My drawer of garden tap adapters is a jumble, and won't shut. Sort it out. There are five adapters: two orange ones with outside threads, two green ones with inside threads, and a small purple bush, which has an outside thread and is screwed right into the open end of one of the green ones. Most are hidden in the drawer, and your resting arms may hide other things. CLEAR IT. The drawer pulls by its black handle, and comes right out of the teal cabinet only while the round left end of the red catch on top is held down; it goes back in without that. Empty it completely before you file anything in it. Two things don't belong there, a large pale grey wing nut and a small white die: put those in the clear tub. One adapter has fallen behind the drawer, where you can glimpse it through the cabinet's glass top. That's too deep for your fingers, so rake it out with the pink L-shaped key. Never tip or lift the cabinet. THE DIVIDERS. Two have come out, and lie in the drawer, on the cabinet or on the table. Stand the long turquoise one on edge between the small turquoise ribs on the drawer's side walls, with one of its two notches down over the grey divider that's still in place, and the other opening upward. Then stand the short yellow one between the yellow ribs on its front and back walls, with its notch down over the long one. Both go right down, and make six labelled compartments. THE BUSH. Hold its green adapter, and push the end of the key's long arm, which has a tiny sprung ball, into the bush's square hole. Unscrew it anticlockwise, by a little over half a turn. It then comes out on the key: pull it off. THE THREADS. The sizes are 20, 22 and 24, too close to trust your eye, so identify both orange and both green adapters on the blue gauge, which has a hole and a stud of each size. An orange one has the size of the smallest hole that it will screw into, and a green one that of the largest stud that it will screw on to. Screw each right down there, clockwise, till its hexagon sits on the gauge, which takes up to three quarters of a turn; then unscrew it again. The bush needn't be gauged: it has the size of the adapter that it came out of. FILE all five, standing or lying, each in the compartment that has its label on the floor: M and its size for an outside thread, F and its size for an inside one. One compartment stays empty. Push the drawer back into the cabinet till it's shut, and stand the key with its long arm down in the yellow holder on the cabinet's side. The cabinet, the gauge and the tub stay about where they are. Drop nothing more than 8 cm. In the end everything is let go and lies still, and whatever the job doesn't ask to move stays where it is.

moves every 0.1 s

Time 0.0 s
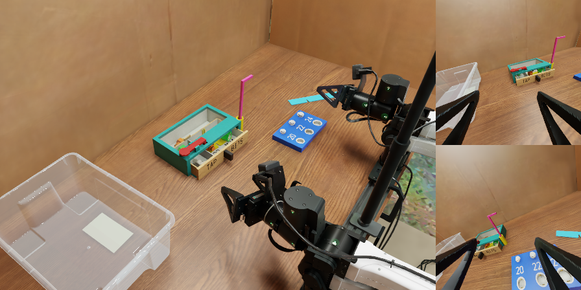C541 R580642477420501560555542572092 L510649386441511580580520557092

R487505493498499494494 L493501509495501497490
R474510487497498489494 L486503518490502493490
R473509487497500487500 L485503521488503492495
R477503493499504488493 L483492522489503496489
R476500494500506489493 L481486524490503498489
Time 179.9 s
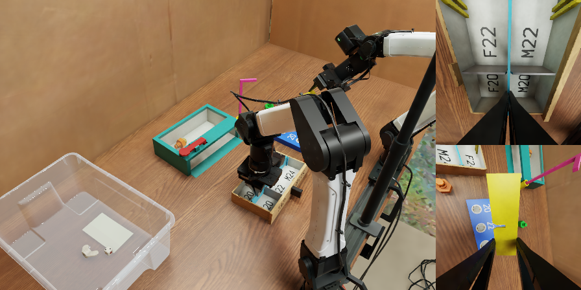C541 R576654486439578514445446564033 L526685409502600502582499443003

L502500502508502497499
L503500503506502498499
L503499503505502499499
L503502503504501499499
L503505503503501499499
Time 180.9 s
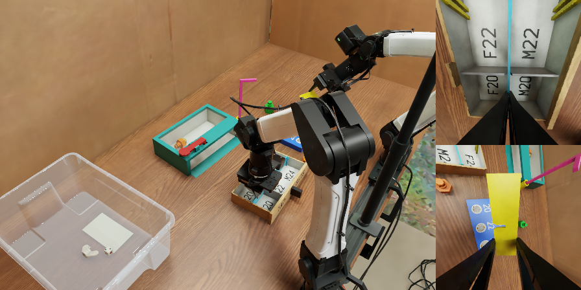C541 R576654486439578514445446564033 L526687409502600507582502443003

L503516502
L503516502
L502516502
L502516501
L502516501
L503516502
L503516501
L502516502
L501508501500501500499
L499501502500500500499
L500501502500500500517
L499501502501500500517
L499501502501500500511
L500499502
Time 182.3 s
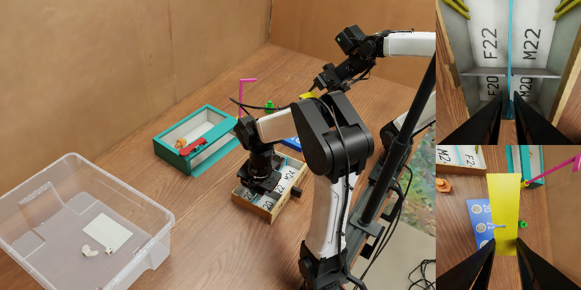C541 R576654486439578514445446564033 L526687410502600508582502443018

hold
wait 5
L500485501
L500471501
L499457505502498500500
L495445515506497502500
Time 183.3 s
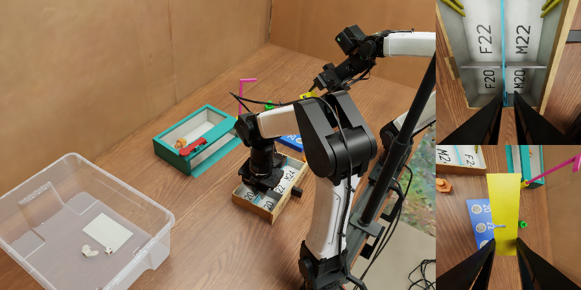C541 R576654486439578514445446564033 L527681407504600503582498443018

L495456516507497502500
R490501489504495505500 L497464516506490501500
R479501478507490509500 L500469514504483498500
R483503477504490508500 L500474514504485498500
R481505473502489508500 L501471516504482497500
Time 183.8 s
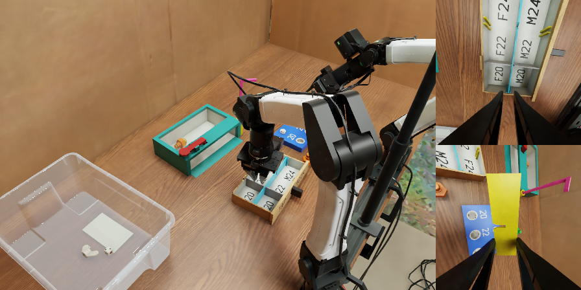C541 R571654482432572515445436554033 L526671410504600505589499454018

R476505470504487510500 L503468516503480496500
R481504472502489508500 L502473516504483497500
R481505471502489508500 L502473516503481497500
R476505470504488510500 L505471514501479495500
R483506473502490507500 L503475515502483496500
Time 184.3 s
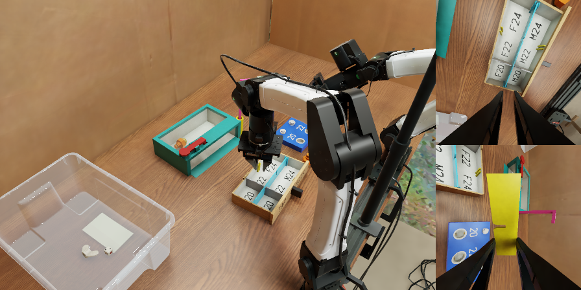C541 R561654472420560509447424537033 L525661412506600507597495475018

R484508472501490507500 L504475517503482496506
R478506471504488510500 L507474514501480495506
R484507474502490507500 L506478514501484496500
R484510472501489505500 L506476515502483496500
R479509470503487507500 L506474514501480495500
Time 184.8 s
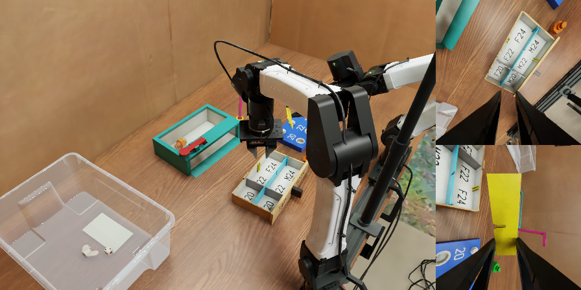C541 R552653463412547501455413521033 L526654415509599508600491497024

R484510475502490505500 L505478513501484496500
R485514474502489504500 L506476515502482495500
R480511471504488507500 L507475515501480494500
R486511476503490504500 L506479513501484496500
R486515474504489503500 L506477514502483496505
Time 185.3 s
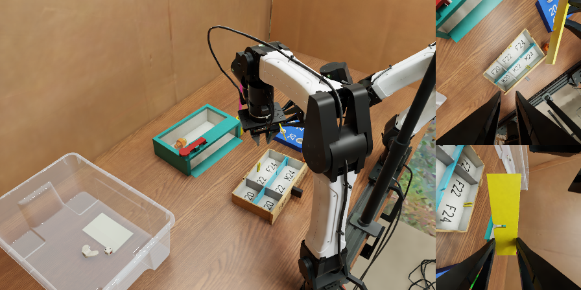C541 R543654453407536490464407508033 L527646418512599510597487519025

R481511471507487507500 L507474514500480495505
R485512475505489504500 L506478513501484496500
R486515474505489504500 L505486511502490497500
R481510471508487508500 L505493506501495498500
R486512475506489504500 L505495504
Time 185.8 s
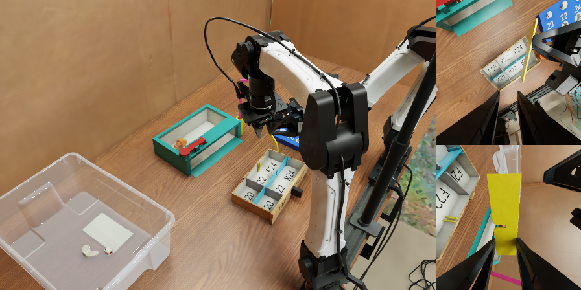C541 R534656443406525478475403495033 L528641420513598511593484533028

R485512475506488504500 L504494504
R480501476508488509500 L504494504
R480502476507488508500 L503495504
R487500485505492505500 L504506504
R493498492503496503500 L503514503
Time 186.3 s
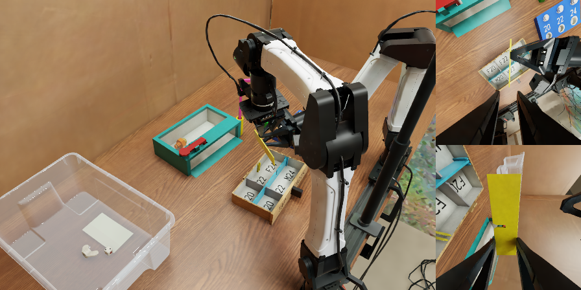C541 R529659437408521468483402486033 L529640421514598512593483534028

R496496495502498503500 L503519502
R496496496502498502500 L503517497
R496498497 L503514497
R496498497 L502513498
R497499497 L503514497
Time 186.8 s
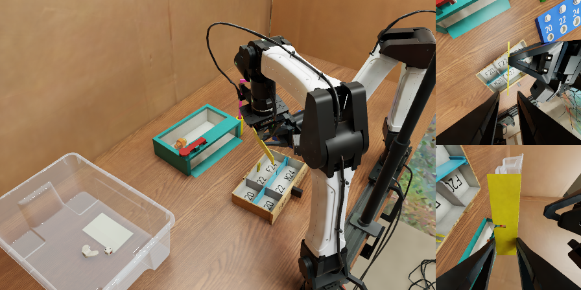C541 R528657436408519467485402484033 L529645423514598513593483534028

R498501498 L503514497
L503514497
L503513496
L502511496
L502507495
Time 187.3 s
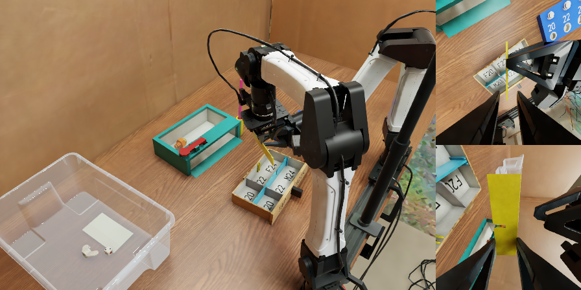C541 R528658435408520467485402484033 L530649424514598513592482534028

L501505496
L501505496
L501504496
L501504496
L501502496
L500500498
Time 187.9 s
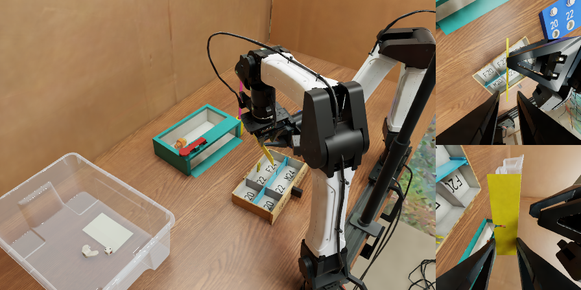C541 R528658435408520467485402484033 L530651423515598511592482534028

L500498499
L500497499
L500497499
L500497499
hold
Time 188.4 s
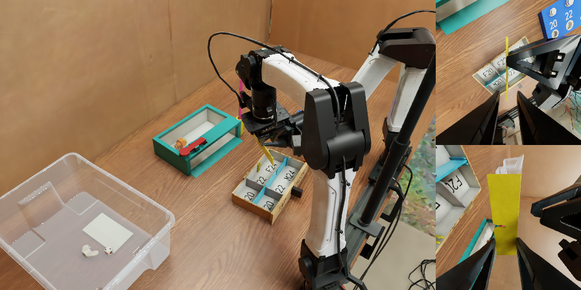C541 R528658435408520467485402484033 L530650423514598512592482534028

hold
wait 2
L498507502
L498512503
L498514502
L499514500
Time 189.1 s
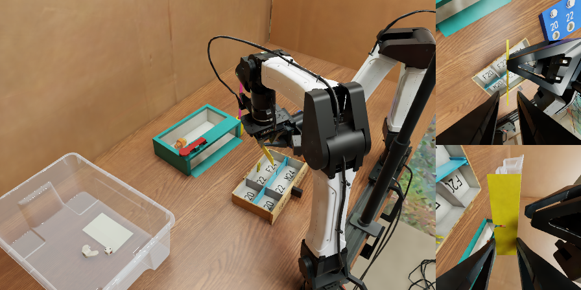C541 R528658435408520467485402484033 L530652424514598513593482534028

L500514500498499501500
L500512500
L500511500
L499511501
L500512500
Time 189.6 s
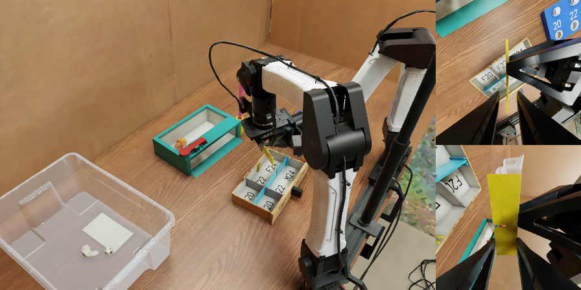C541 R528658435408520467485402484033 L531655424513598514593483533028

L500512500
L500510500
L499507499
L498506499
L498506499
L498506500
L498506500
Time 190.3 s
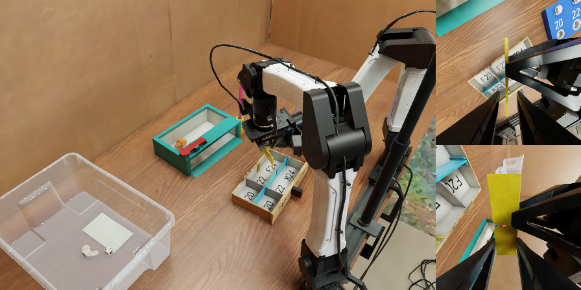C541 R528658435408520467485402484033 L531657424513598513593483533028

L498505500
L499505500
L499505500
L499504500
L500502500
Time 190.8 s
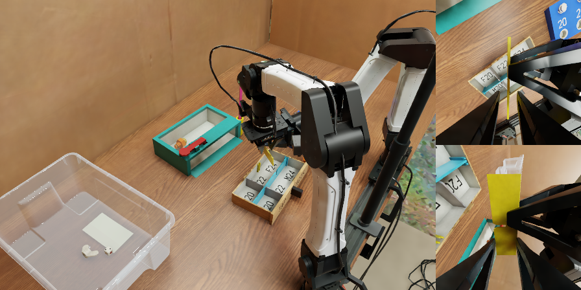C541 R528658435408520467485402484033 L531658424513598512593484534028

hold
hold
L500500500500500499472
L500500500500500500472
L500500500500501500492
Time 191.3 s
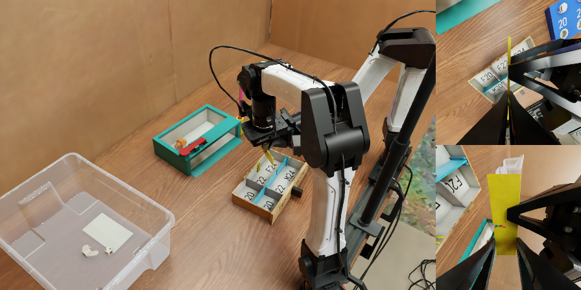C541 R528658435408520467485402484033 L531658424513598512592484535003

hold
hold
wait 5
R500500500500500500523
R500500500500500500523
R500500500500500500513
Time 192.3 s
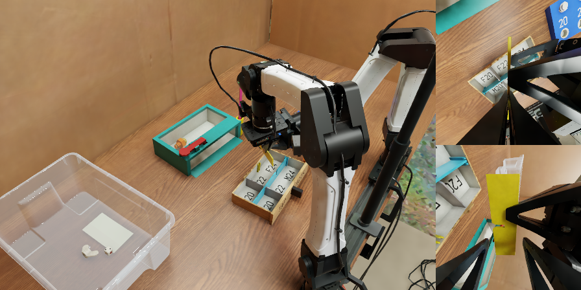C541 R528658435408520467485402484055 L531659424513598511593484534003

hold
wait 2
R511499503
R519497505
R526496506
R526496507
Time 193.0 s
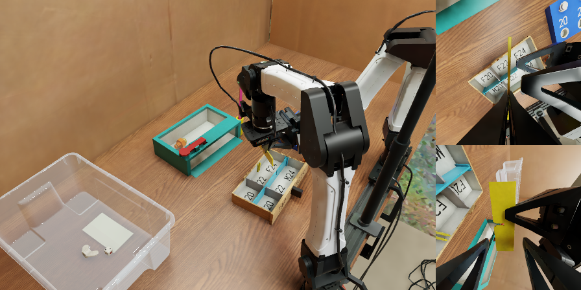C541 R532657435408520466485402484055 L531659424513599511593484534003

R522498508
R519500508
R517500507
R516499506
R516500506
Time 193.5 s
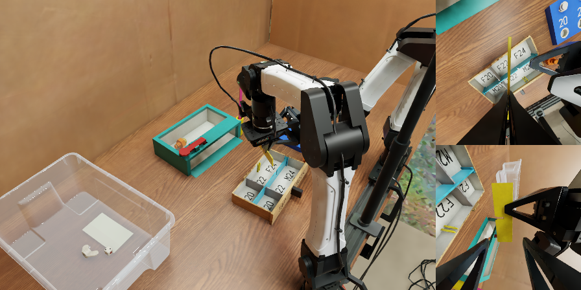C541 R536655438408519465485402485055 L531659424513599511593484534003

R516500506
R516501506
R513501505
R510502504
R508503502
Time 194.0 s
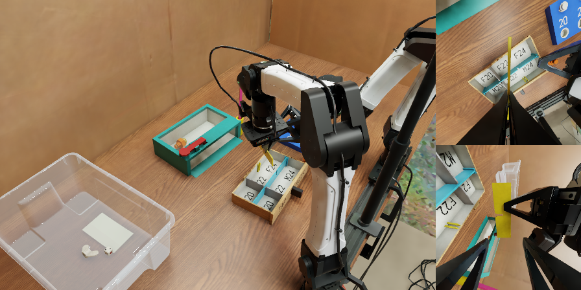C541 R539654439408519465486402485055 L531659424513599511593484534003

R508504503
R508504503
R508504503
R506502502
R503501501
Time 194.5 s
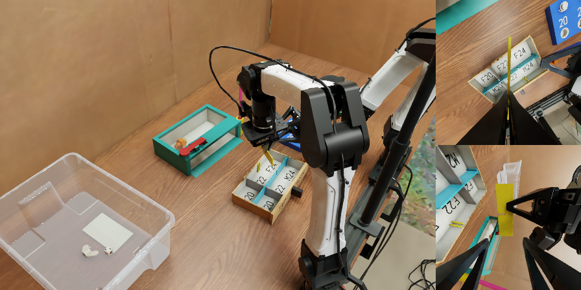C541 R540655439408519466485402484055 L531659424513599511593484534003

hold
hold
hold
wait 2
R506501506497505495500
R513502511494510490500
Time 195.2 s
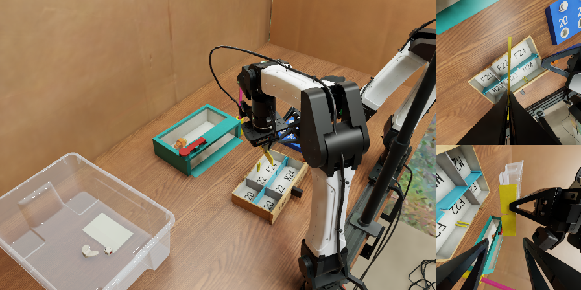C541 R543657440409524467480403486055 L531659424513599511593484534003

R514495517492515489500
R510489521491518488500
R510491523491519488500
R508488525492520489500
R507485527493520490500
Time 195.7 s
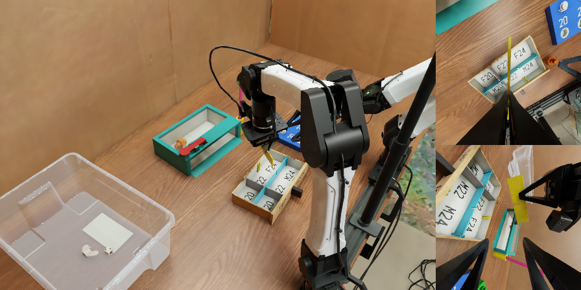C541 R552659444412542480456410503055 L531659424513599511593484534003

R508485526492520490500
R509486526493520490500
R510488525493520490500
R510489525493520490500 L507499501499493501499
R511490525493520490500 L513499502497486502499
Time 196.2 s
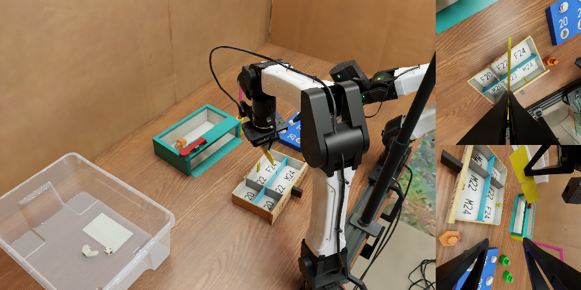C541 R560660451420559493441423525055 L532659424513599511592484536003

R511491525493520489500 L519503502496480503499
R512492524493519489500 L520507501495476504499
R512491524493519489500 L518514500494474505499
R512492524493519489500 L517520498493473506499
R512492523493519488500 L517523496492473506499
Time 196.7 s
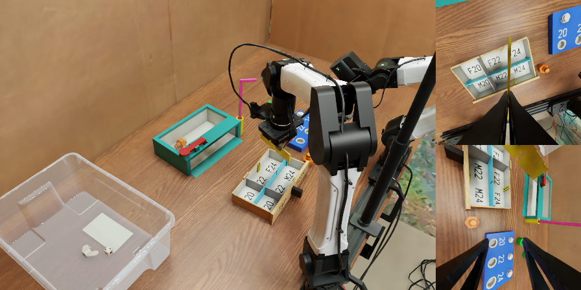C541 R567662457432573501435439545055 L541659426508599510582488556003

R512493523493519488500 L516523496492472506499
R512492524494519488500 L516527496491472506499
R513492524494519487500 L515532496490472506499
R513493524494519487500 L509540495491478505499
R513493524494518487500 L502543495493485504499
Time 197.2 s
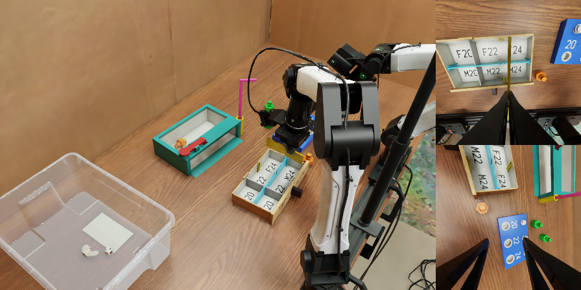C541 R576662464452588504437463568055 L549665427501600507562494578003

R513494524494518487500 L498535492493491503499
R513494524494518487500 L497526491493495503499
R514495524495518486505 L498520492494497503499
R514495524495518486505 L498518492494498503499
R508495519498513491500 L498518492494499503499
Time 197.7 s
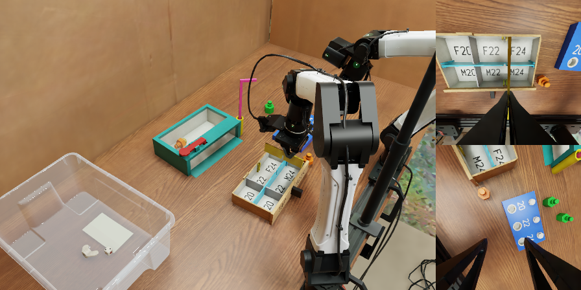C541 R584663470472596501447483583059 L549668427500600505557496582003

R507495518498512492500 L499519492494499503499
R508495517497511491500 L499516494495499502499
R508496518497511491500 L499509496
R504496515500508494500 L499503499
R503496513500507495500
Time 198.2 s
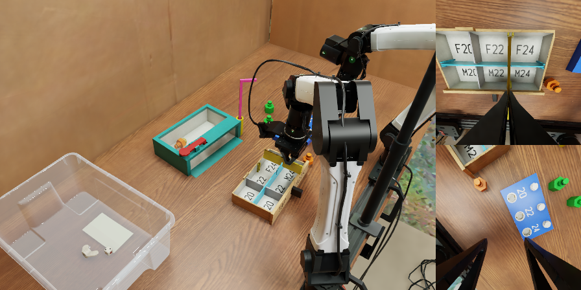C541 R588663474482598498456494590059 L549672425498600500556501583003

R503495512500507494500
R504496513499508493500
R504496514499508494500
R505497514499508494500
R503496513500507495500
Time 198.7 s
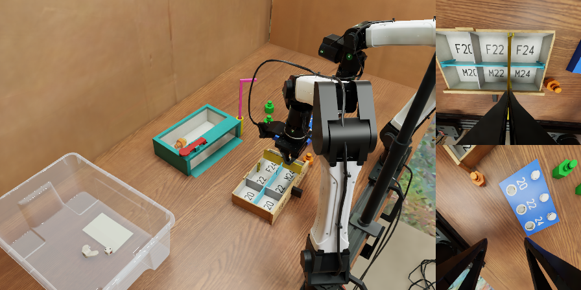C541 R590663476489599495463501593059 L549672425498600500556501583003

R500496510501505496500
R499496509502503498500
R498496508502502498500
R498496508
R498496507
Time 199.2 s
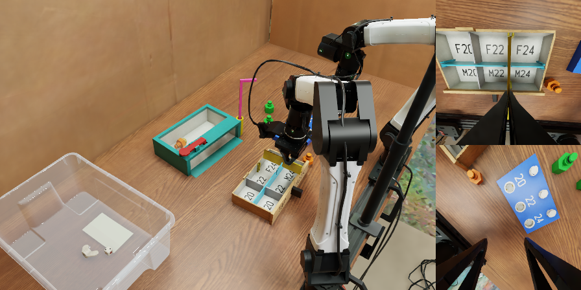C541 R591663477491599495465502594059 L549672425498600500556501583003

R498497506
R499498503
hold
hold
hold
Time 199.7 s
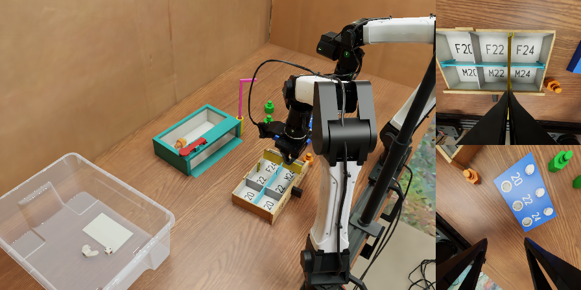C541 R591662478492600496466501594059 L549672425498600500556501583003

hold
L497499505
L494498511
L491498514
L489495516501500500499
L490497511
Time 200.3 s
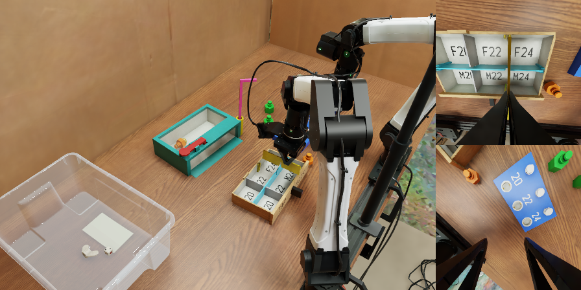C541 R591662478492600496466501594059 L548675427498600498556503582003

L490500507
L492500503
L493502502
L494505500
L494504498
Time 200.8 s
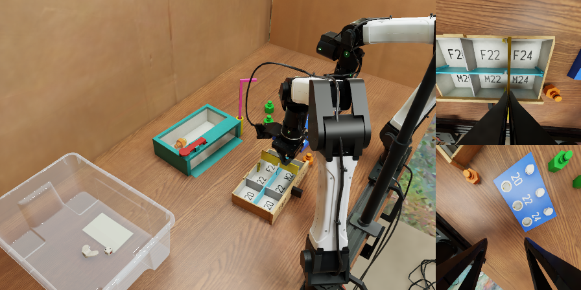C541 R591662478492600496466501594059 L547676428498600499557502582003

L494505498
L494506499
L494504499
L494504499
L494504499
L494504499
L494504499
L494504499
L494504499
L494504499
L493502499
L493499499
L493497498500499501499
L492495498
L492495499
L492496499
L492497499
L492497499
L492499499
L492501499
L492502499
L492504498
L492504498
L492504498
L492504498
L492504498
L492504498
L492504498
L492504498
L492504498
L492493502
L492482505
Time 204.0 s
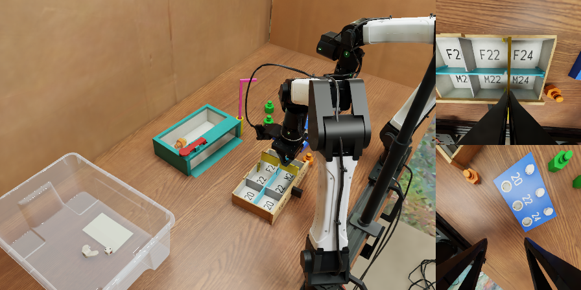C541 R591662478492600496466501594059 L547677428498600499557502582003

L492478505
L492476508
L492486505503499501499
L492492504503499501499
L492495503503499501499
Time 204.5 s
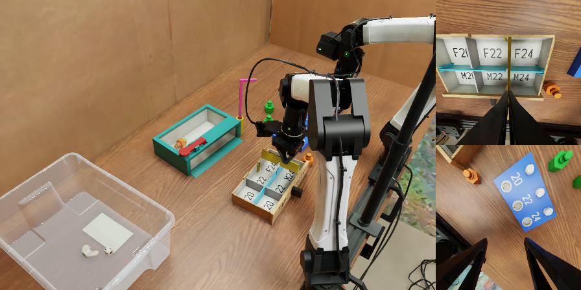C541 R591662478492600496466501594059 L547674428498600497557504582003

L492498501
L492501500
L493503499
L493501499
L493498499
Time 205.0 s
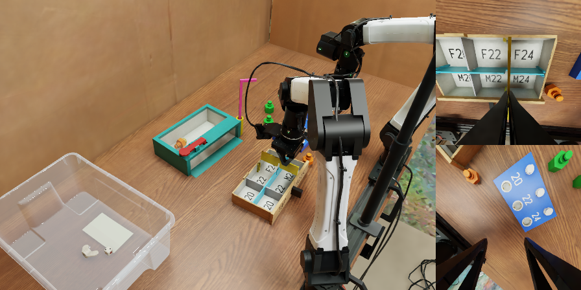C541 R591662478492600496466501594059 L547676428498600498557503582003

L493496500
L493495500
L493495500
L493495501
L493495501
L495496501
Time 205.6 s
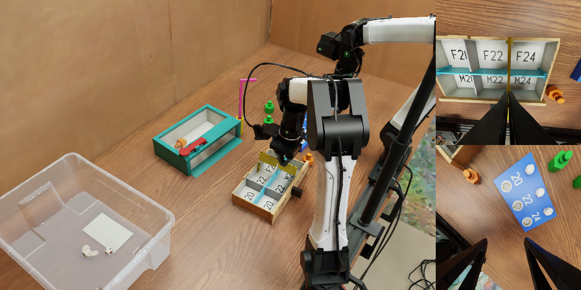C541 R591662478492600496466501594059 L546676428498600498556503583003

L498496501
L499496501
L500496501
L500496501
L500496501
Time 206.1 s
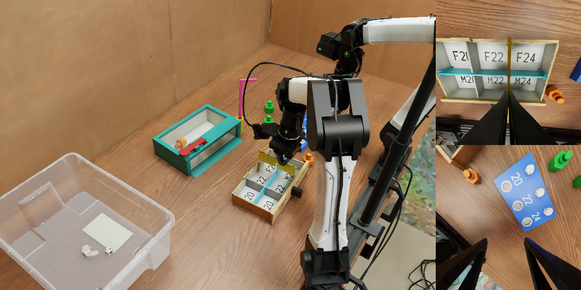C541 R591662478492600496466501594059 L545676428497600498556503583003

L500498501
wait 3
L500502500
L500505500
L500507500
L500510498
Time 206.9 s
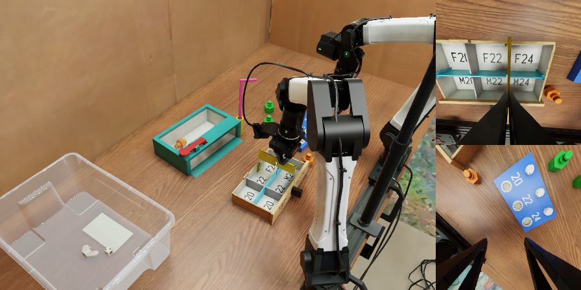C541 R591662478492600496466501594059 L545676429497600500556501583003

L500508497
L500507497
L500506497
L500506497
L500506497
L500505497
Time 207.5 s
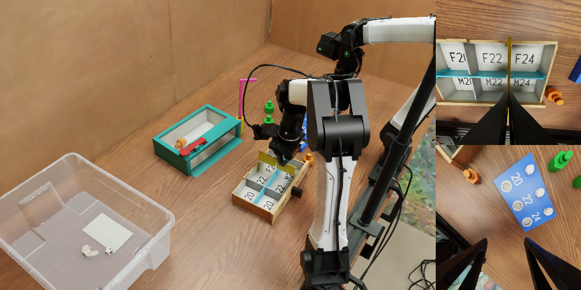C541 R591662478492600496466501594059 L545677428497600500556501583003

L500504498
L500504498
L500504499
L500503499
L500503500
L500503500
L500502500
L500502500
L500502500
L500502500
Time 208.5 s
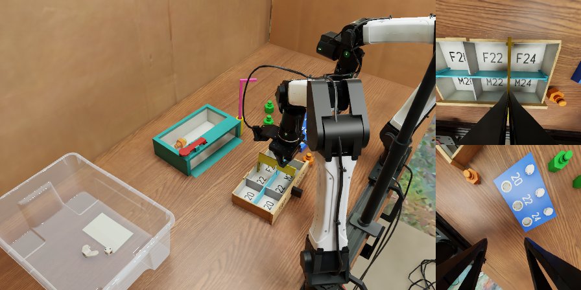C541 R591662478492600496466501594059 L545678428497600499556502583003

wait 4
L501500500
L502500499
L502501498500500499499
L503501498
L504502497
L505502497
L505501497
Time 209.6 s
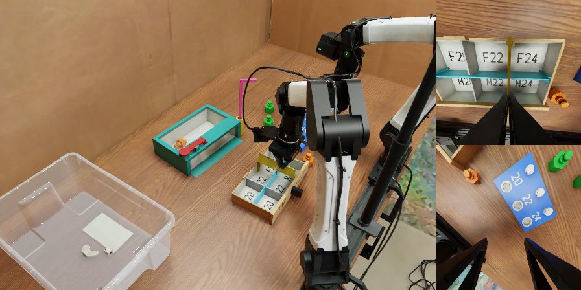C541 R591662478492600496466501594059 L545678428497600499556503583003

L505500498
L505499498
L505499498
L504499499
L503498499
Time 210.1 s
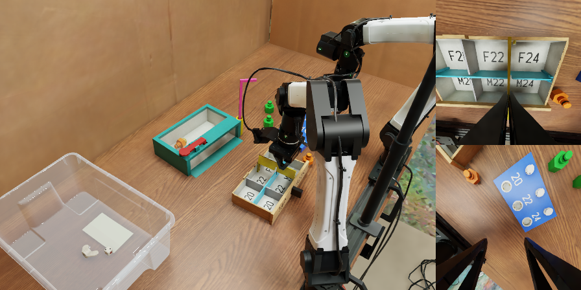C541 R591662478492600496466501594059 L546679427497600498556503583003

L503498500
L502498500
L502498500
L502498500
L501498500
L501498500
L501498500
L501498500
L501498501
L501498501
L501498501
L501498501
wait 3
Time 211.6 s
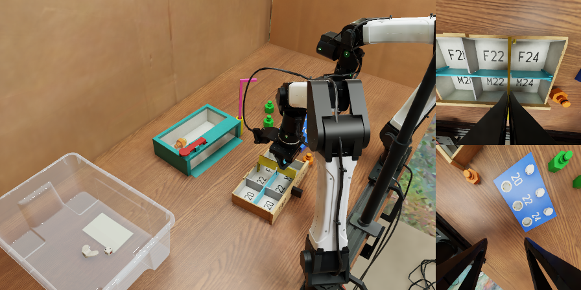C541 R591662478492600496466501594059 L546679427497600499556503583003

hold
L500499502
L499499503
L499499503
L499499503
L499499503
L499499503
L500499503
L499499503
L499499503
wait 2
L500502499
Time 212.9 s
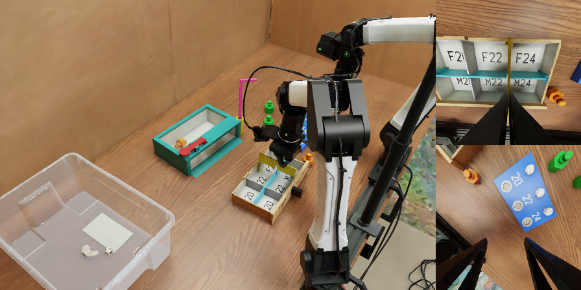C541 R591662478492600496466501594059 L546678428497600500556502583003

L500502499
L500502499
L500502499
L500502499
L500502499
L500502499
L500502499
L500502499
L500502499
L500502499
L500502499
hold
hold
L501501500
L502501500
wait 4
L502501499
L503502498
L502502498
L501502497
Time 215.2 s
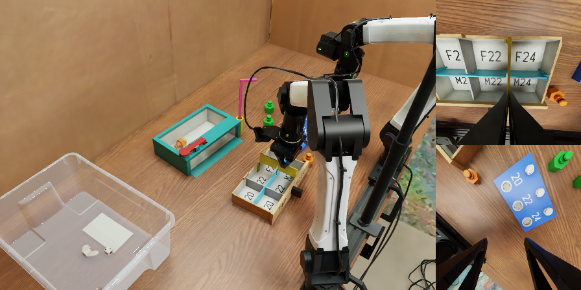C541 R591662478492600496466501594059 L547678428497600499556502583003

L501502497
L501502497
L501502497
L500502496
L500502497
L500501497
hold
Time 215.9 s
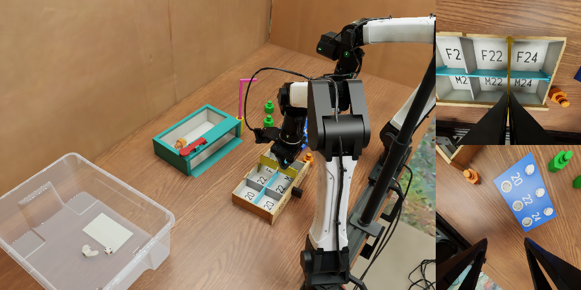C541 R591662478492600496466501594059 L547679427497600499556503583003

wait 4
L500498501500502500499
L500498502500504500499
L500498503500504500499
L500498503500503500499
L500501502
